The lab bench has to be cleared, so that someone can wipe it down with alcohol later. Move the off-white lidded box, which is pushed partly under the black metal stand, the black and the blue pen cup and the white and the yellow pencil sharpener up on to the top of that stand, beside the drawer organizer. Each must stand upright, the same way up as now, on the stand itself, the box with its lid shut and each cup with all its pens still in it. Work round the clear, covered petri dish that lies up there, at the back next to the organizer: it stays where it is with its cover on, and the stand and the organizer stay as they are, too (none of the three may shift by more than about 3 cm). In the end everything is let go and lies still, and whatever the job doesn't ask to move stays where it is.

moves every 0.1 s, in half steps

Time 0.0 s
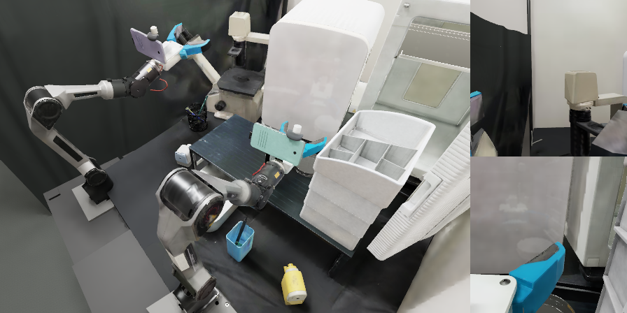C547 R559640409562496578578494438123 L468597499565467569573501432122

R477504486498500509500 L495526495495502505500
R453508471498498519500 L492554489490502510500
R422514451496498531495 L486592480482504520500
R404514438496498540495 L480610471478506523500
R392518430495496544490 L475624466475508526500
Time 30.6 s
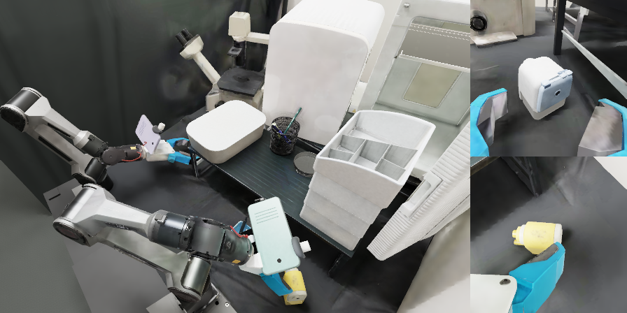C547 R529673316560579513516504401122 L459687437578536551556495417086

L494486520524458499500
L491484516518468496500
L487488515510480498500
L486494513504490497500
L492496510
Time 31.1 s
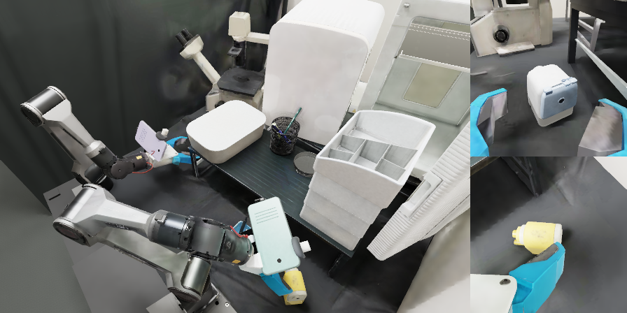C547 R529673316560579513516504401122 L460685438570530565567503426086

L493496507
L493498507
L493498506
L495500503
L496502503
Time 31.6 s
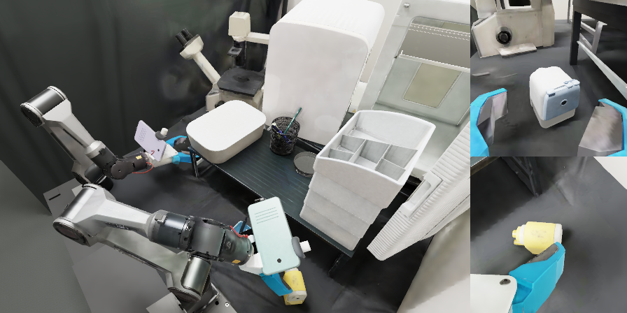C547 R529673316560579513516504401122 L459685439569529566568502427086

hold
hold
hold
L502508512
L508514521500502502500
L521512522
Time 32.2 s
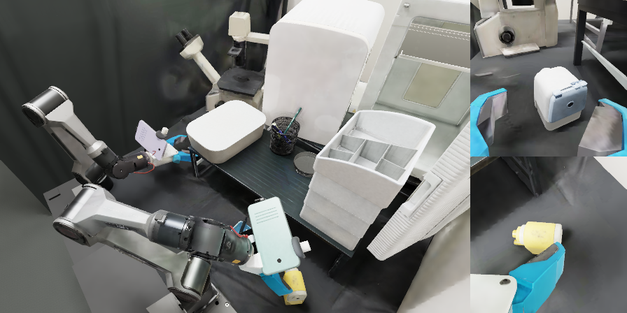C547 R529673316560579513516504401122 L459686442569529567569502428086

L534512516
L539512512
L545510511498504498500
L543508512
L541508512
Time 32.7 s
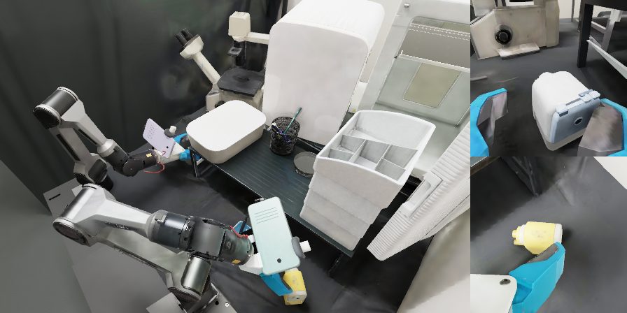C547 R529673316560579513516504401122 L464688446568529567569503428086

L530506506498504498460
L520504500498504500460
L513502495498502500460
L509502494496502501464
L509502494496502501464
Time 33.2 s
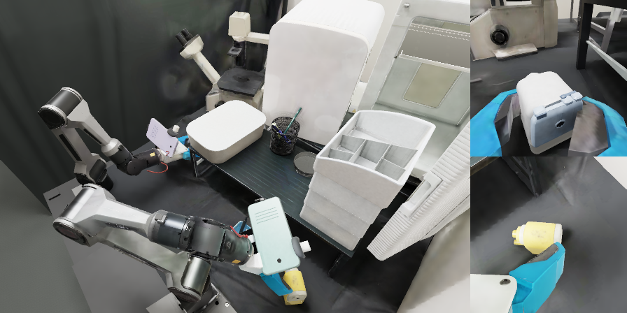C547 R529673316560579513516504401122 L467689447569529566569503427055

L507502496498502500464
L501488494498506500490
L493472493498510500490
L479462488498520500490
L467454488502526500490
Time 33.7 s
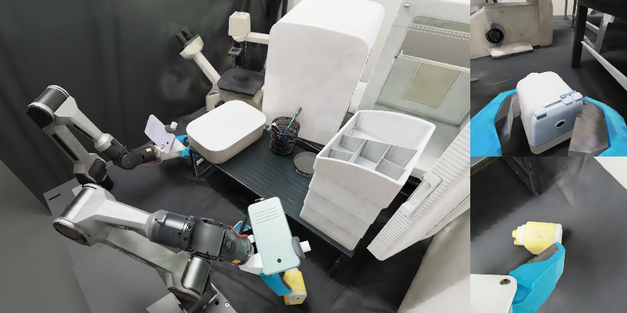C547 R529673316560579513516504401122 L465686446573532561564500423055

L460454484504528499490
L459458478506530499490
L457462470506528499490
L458466464506528499490
L472474475506520499490
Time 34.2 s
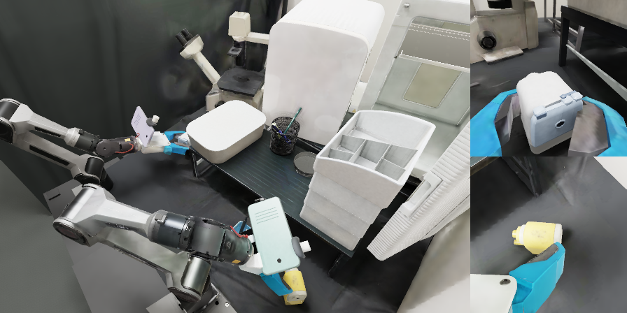C547 R529673316560579513516504401122 L456681442582532547550498414055

L489484484506512499490
L499486496505504497490
L502484502505500495490
L503480504505500495490
L501478506505498495490
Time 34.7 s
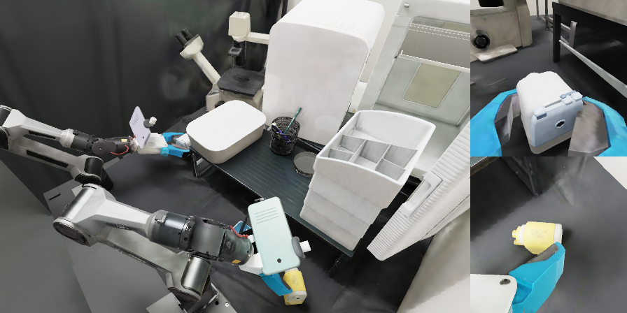C547 R529673316560579513516504401122 L455681439584534543545500411055

L502480508503498495490
L502484508
L501488506
L503490504
L502492502
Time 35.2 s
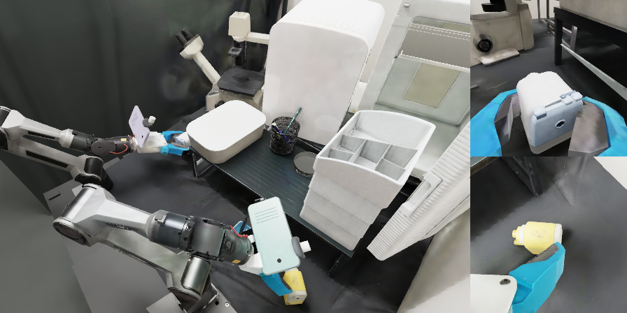C547 R529673316560579513516504401122 L454680440584532544546501411055

L502494502
L502496500
hold
hold
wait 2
L483492479500508500490
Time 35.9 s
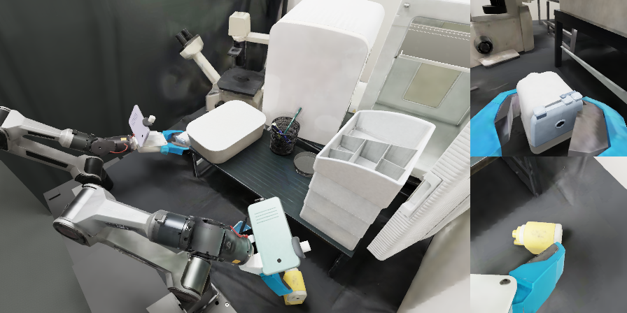C547 R529673316560579513516504401122 L455678440585530544546500411055

L467482458500518498490
L452482434500524502490
L443494420500526508490
L447496401500532512490
L453488391500534510490
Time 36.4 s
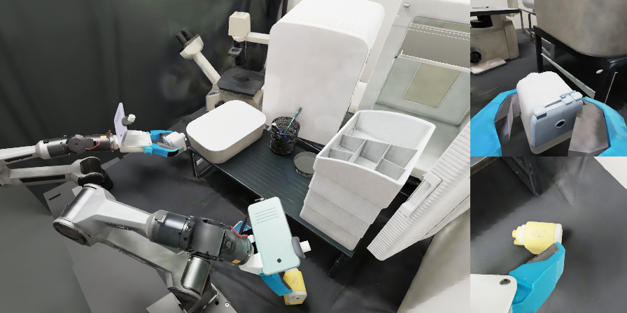C547 R529673316560579513516504401122 L446669427591527531532500405055

L468482394500536508490
L482482402499538506490
L496482409495538507490
L505478415495538505490
L523466414495534505490
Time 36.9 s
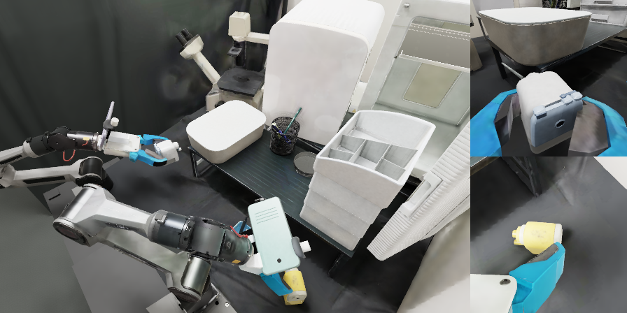C547 R529673316560579513516504401122 L444661408596527508508502400055

L541460410495532505490
L563444411495532505490
L551456442496518503490
L531474473
L511498496
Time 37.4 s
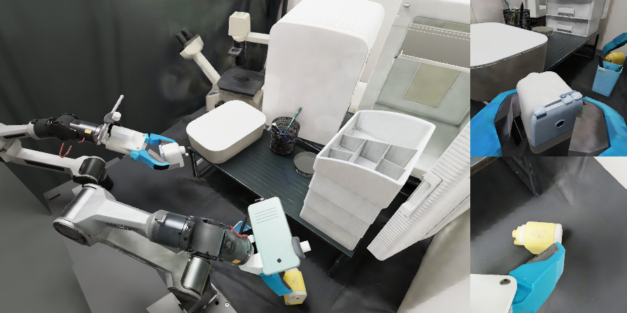C547 R529673316560579513516504401122 L451652395596528491490500400055

L504512499503490504490
L524496477504494507490
L534480466503494504490
L560446443500492500490
L582418430501490496490
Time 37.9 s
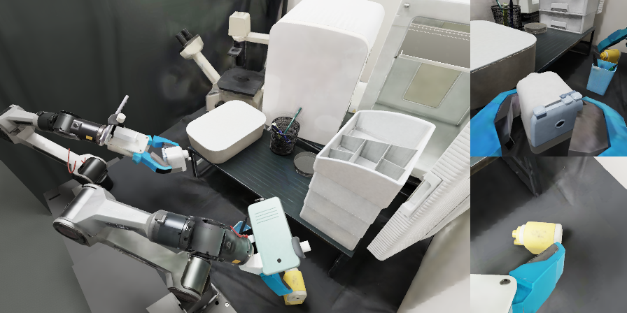C547 R529673316560579513516504401122 L456651389594533489488500401055

L618404429501486494490
L643396432500486490490
L652428446500488492490
L649472461502490500490
L652494473502488500490
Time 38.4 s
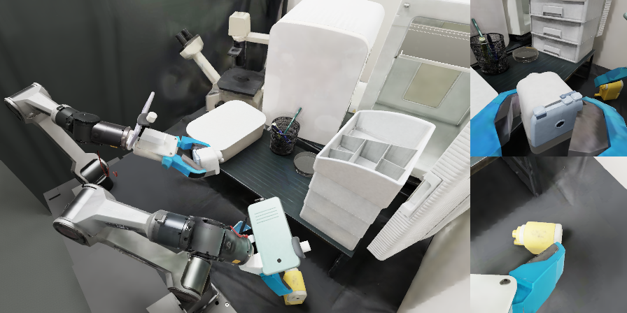C547 R529673316560579513516504401122 L485637374595531494494500400055

L654504476502490500490
L654512476502490500490
L655516478502490500490
L653524481502492500490
L652532483502492500490
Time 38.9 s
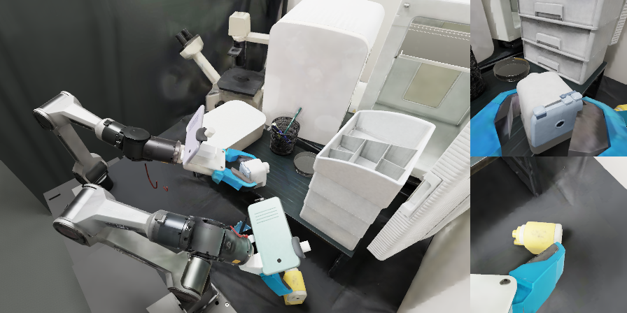C547 R529673316560579513516504401122 L517641366595531498498500400054

L633542489502492500490
L615548493504490499490
L576548501504492497490
L542546508502494498490
L517526515502494498490
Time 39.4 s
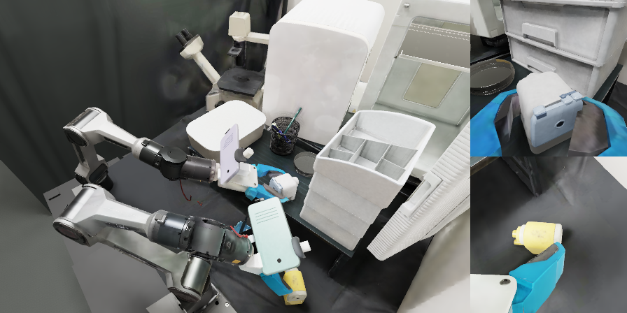C547 R529673316560579513516504401122 L536651361595531499499501400055

L508514519502494500490
L502514520502494502490
L500514520502494502490
L500514520502494502490
L500514520502494502490
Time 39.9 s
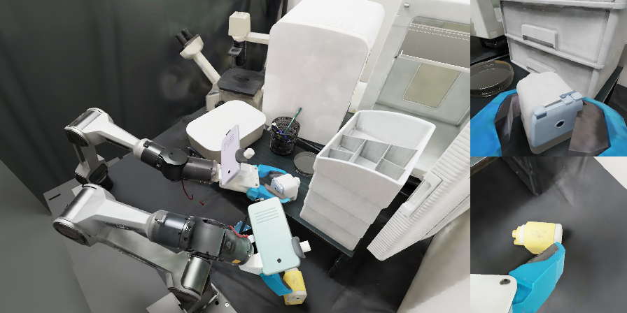C547 R529673316560579513516504401122 L536651361595530499499501400055

L500514518502494502490
L499514516502494502490
L498512513
L498512513
L498510511
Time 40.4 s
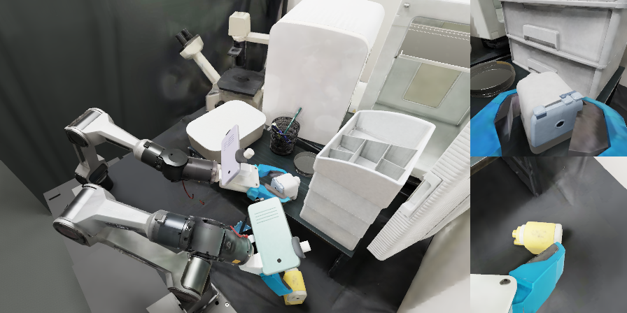C547 R529673316560579513516504401122 L537651362596529500500501400055

L498510509
L497510507
L499508504
L499508504
L498508502
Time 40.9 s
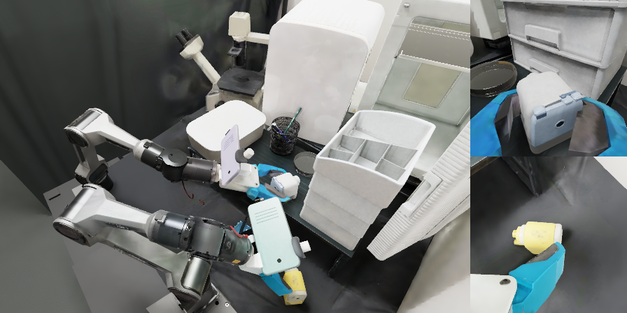C547 R529673316560579513516504401122 L536651363596529501500502400054

L498508502
R510518480497508496500 L500502500500500500521
R520534459493516495500 L500496498500502500521
R543556461493516493500 L499496496500502500517
R561564471494512491500 L502480489
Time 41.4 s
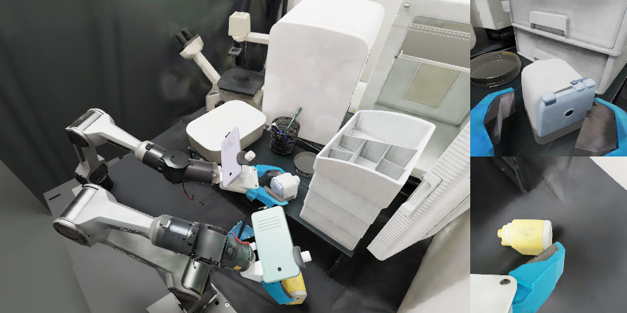C547 R532680312562578508510502401122 L536655365595532503503502400074

R562560483497508495500 L483458485499506494500
R555550491497504495500 L462448483499506494500
R538526496499502496460 L424452469501516496500
R522508498499502496460 L395456456502526498500
R512500500500500498460 L376474423502542502509
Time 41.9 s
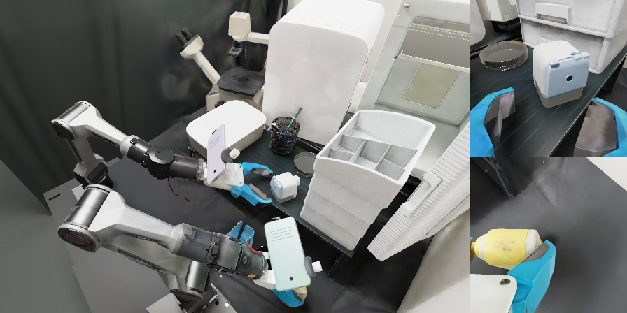C547 R539688311563577506508501400093 L523656366593536501500504400076

R506500501500500498460 L372488396502556502509
R506500499500500498460 L379508376503566504525
R506500499500500498460 L384526371501570506521
R506500499 L406536389501566506527
L422554408500562510517
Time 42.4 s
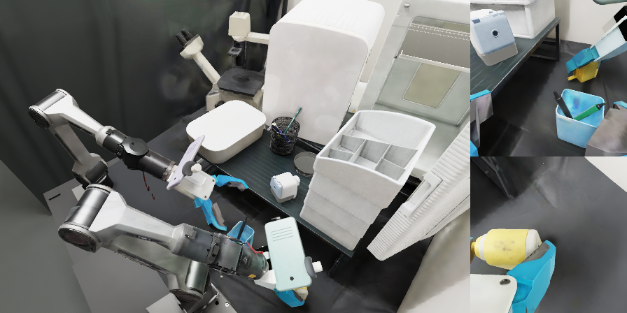C547 R539688311564577506508502400093 L502661351586541471466506406110

L450542435498542509509
L475504456498526500500
R498480509500496500490 L491474467497516495500
R495460515500494500490 L496468470496512493500
R488434533500488500490 L496470472496510493500
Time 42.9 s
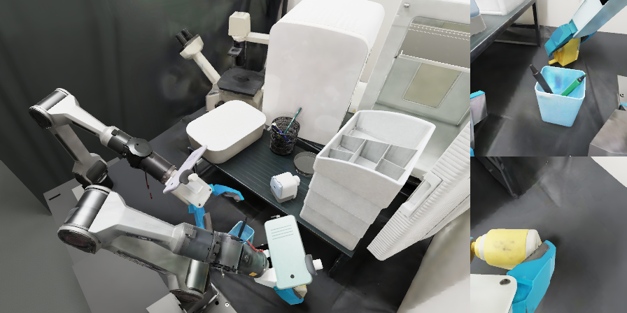C547 R538686313562578508510502401093 L496670347579547459453503412118

R487416544500484500490 L496470472497510495500
R492432530500488498490 L495474476497508495500
R497458513 L499476484495506497500
R498480500 L500478490
R502484498 L501482496
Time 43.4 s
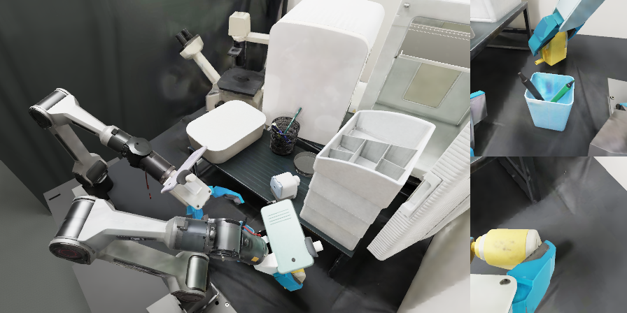C547 R537679318560579512517503402093 L496668344577545455449503414118

R504482497 L502490502
R505482497 L501496504
R505486497
R504492497
R500496500
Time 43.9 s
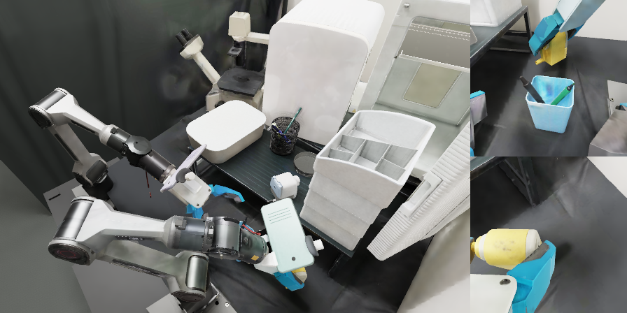C547 R537677317561578512517502401093 L496667344578544455449503414118

hold
hold
hold
hold
R492474520500492500490
R485448538500484500490
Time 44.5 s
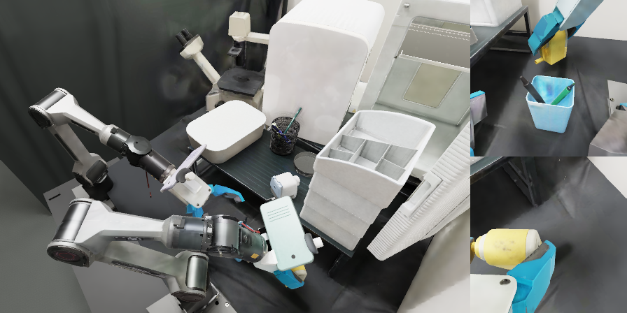C547 R537675319561578513519502402093 L496667344578544455449503414118

R472416561500474500490
R462398575500466500490
R448392584500460500490
R440392588498458500490
R431404594502454498490
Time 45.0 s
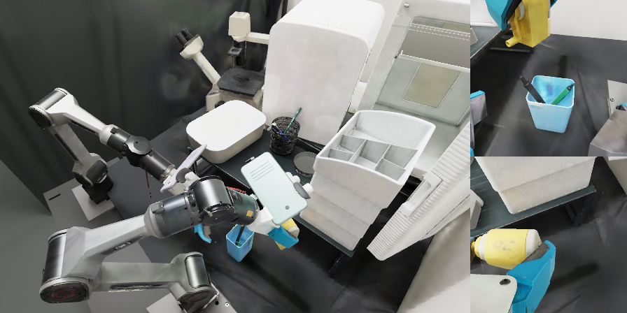C547 R529652336557576530546501411093 L496667344578544455449503414118

R428412596505452493490
R427424603511452494490
R427430613513452495490
R433446622511456502490
R437462629504458507490
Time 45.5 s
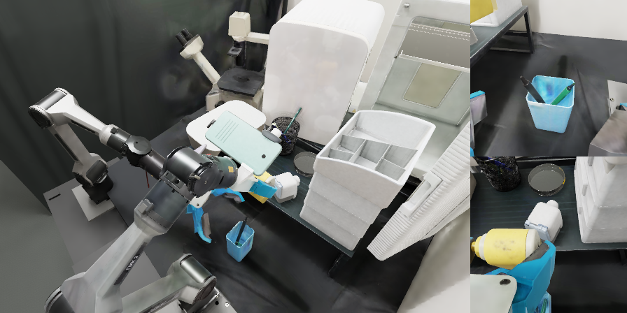C547 R515636357547570553572504431093 L496667344578544455449503414118

R477496635489468508490
R513518640479478506490
R558538633482492502490
R585544627489504498490
R596546609497510496490
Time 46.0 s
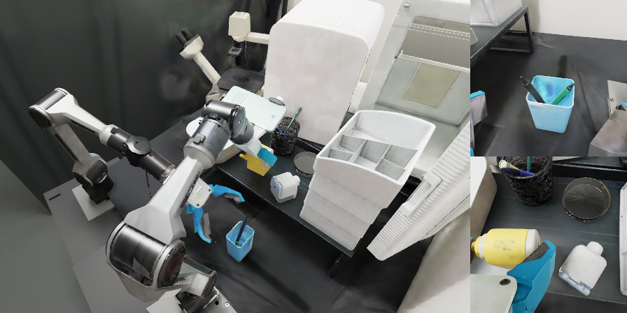C547 R519642386535579550581502441093 L496667344578544455449503414118

R599538592501514496490
R576534562504512497490
R553532538504508497490
R530520518
R518512507
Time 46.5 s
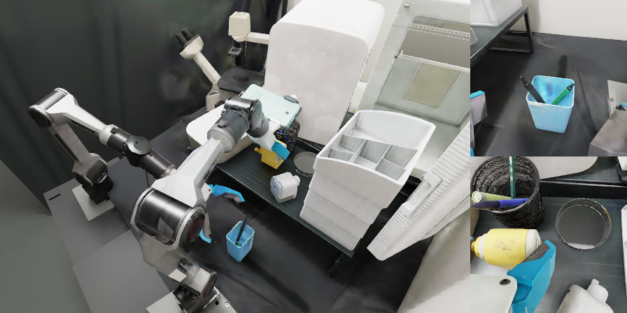C547 R529647396538578549578501437093 L496667344578544455449503414118

R513510502
R510510498
R510510498
R510510498
R508510498
R506506501
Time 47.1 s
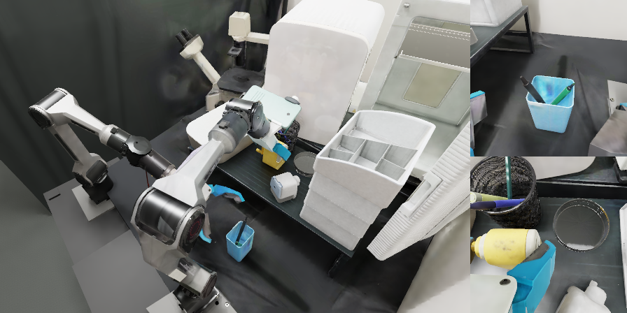C547 R530648396539578549577501437093 L496667344578544455449503414118

R502504502
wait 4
R500506500
R500514500
R500516500
R500514498
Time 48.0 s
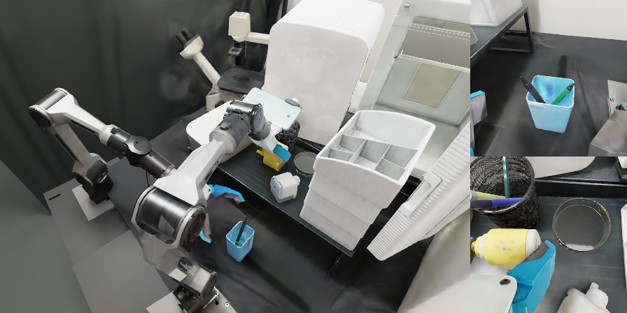C547 R531650397539578549577501437093 L496667344578544455449503414118

R500510498
R497510495
R496510493
R496510493
R494510493
R494510493
R496508493
R496508493
R496508493
R496508493
R497508495
R497508495
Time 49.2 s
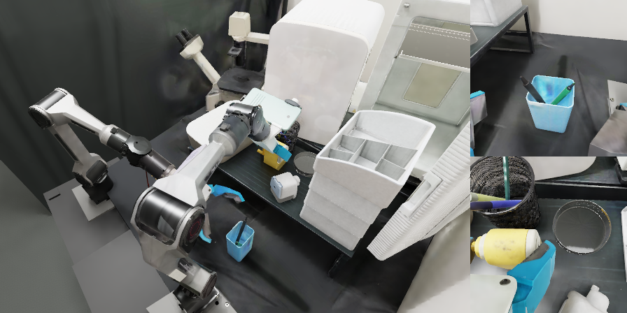C547 R531650397540577550577501437093 L496667344578544455449503414118

R497506495
R497506495
R497506495
R497506495
R497506496
R497506496
R497506496
R497504496
R497504496
R500504498
hold
R500500500500500500516 L498532500503514504500
R500500500500500500516 L496564501504530509500
R500500500500500500514 L514590487504534509500
R507482515507500496500 L529606472504532511500
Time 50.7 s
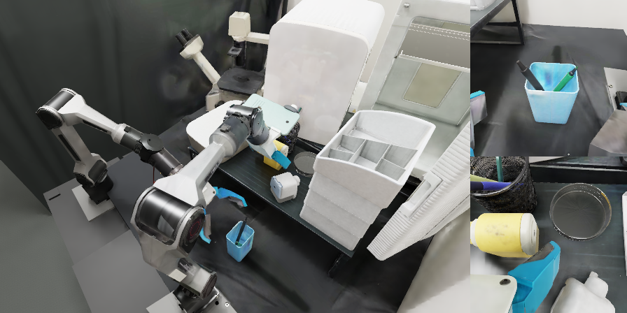C547 R529654393537581545577500436107 L497676345569548447439501421118

R502454512511498494500 L541582461503522505500
R494434499509498494500 L545548452500512502500
R478418462507498493500 L534518466498504498460
R464412424500498490500 L520504478498502498460
R468438382495500487500 L510500488498500498460
